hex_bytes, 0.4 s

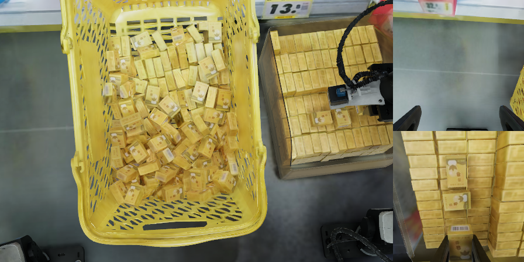R 328 825 290, -16 99 4, -10 -6 99, 25. L -400 691 262, -4 89 45, 100 0 10, 94. Camera 985, 0 96 28, 100 0 0

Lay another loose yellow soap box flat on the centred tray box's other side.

7FB80380E80C8037F5C68800800800800800800000
